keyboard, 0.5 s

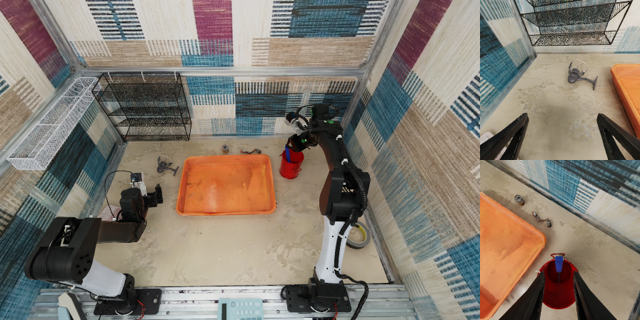R 210 696 651, -35 79 50, 82 0 57, 42. L -393 781 490, -19 38 90, 98 11 16, 99. Camera 869, -1 78 63, 100 1 0

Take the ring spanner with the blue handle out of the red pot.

R> a8 f25 w16 k5 q1 l1 x1
